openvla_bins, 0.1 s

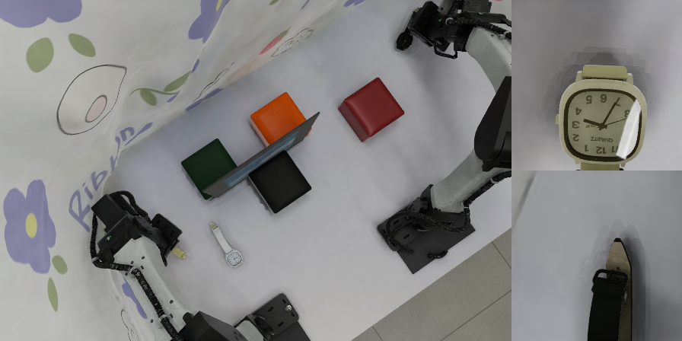R 375 -341 975, -22 -35 91, 83 42 36, 13. L -200 163 920, 6 21 98, 60 -79 13, 15. Camera 977, 0 -11 -99

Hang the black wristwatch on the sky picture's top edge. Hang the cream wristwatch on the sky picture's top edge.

128 128 129 128 128 128 24 128 128 129 127 129 128 28
